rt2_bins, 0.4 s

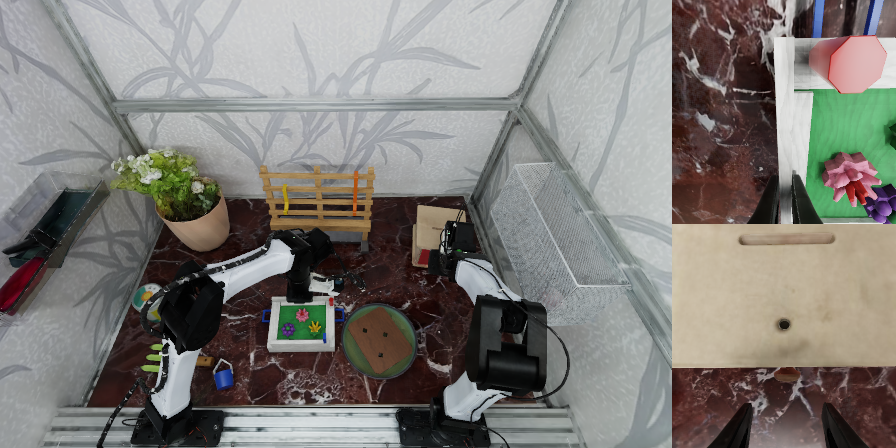R 397 -364 92, 54 -9 -84, -17 -99 0, 47. L 309 36 58, 1 2 -100, -100 -1 -1, 7. Camera -111 -71 898, 63 1 -78, 0 -100 -1

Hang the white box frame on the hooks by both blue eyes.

0 128 128 128 128 128 128 126 125 137 155 128 73 126 255
